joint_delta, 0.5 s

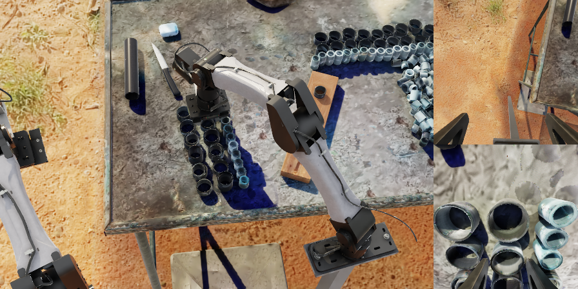R joints 29 136 119 -67 3 30, 428 -78 34, 11 1 -99, -2 -100 -1, 46. L joints 13 78 98 -83 6 10, 281 362 295, 46 1 -89, 3 -100 0, 92. Camera -361 130 1255, 50 -15 -86, -28 -96 0

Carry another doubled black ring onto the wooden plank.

R600488551469507600483
